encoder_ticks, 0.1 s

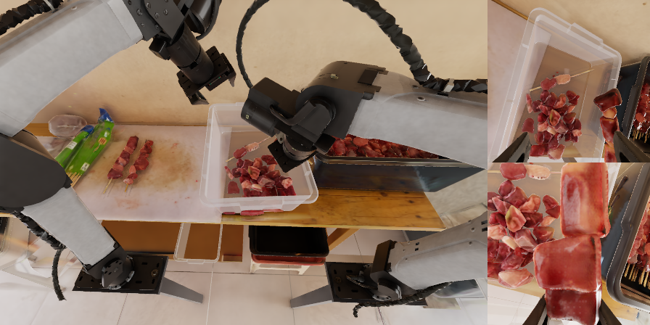R joints 57 86 81 -73 32 23, 233 -110 219, 54 -13 -83, 40 -83 39, 39. L joints -36 101 114 -70 -5 -60, 356 76 303, 50 -24 -83, 32 -84 44, 75. Camera -75 -7 562, 62 3 -78, 4 -100 -1
2701,3021,2968,1215,2410,2310,39,1643,3197,3349,1249,1988,1366,75

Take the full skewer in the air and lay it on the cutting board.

2782,3117,3065,1140,2505,2405,0,1589,3241,3404,1258,1937,1280,80
